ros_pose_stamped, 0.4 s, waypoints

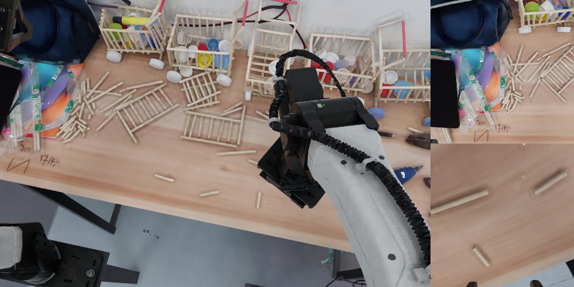R 204 -160 78, 0 -1 -100, -48 -88 1, 35. L 274 279 293, 44 1 -90, 0 -100 -1, 94. Camera 20 -75 683, 36 7 -93, 20 -98 0
right_pose: {position: {x: 0.2040, y: -0.1603, z: 0.0783}, orientation: {x: 0.969, y: -0.247, z: -0.001, w: 0.004}}
right_gripper: {position: 0.0350}
left_pose: {position: {x: 0.2743, y: 0.2788, z: 0.2933}, orientation: {x: -0.974, y: -0.001, z: -0.227, w: 0.004}}
left_gripper: {position: 0.0940}

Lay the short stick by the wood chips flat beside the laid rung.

right_pose: {position: {x: 0.2289, y: -0.2109, z: 0.0742}, orientation: {x: 0.791, y: -0.612, z: -0.002, w: 0.002}}
right_gripper: {position: 0.0360}
left_pose: {position: {x: 0.2743, y: 0.2788, z: 0.2934}, orientation: {x: -0.974, y: -0.001, z: -0.227, w: 0.003}}
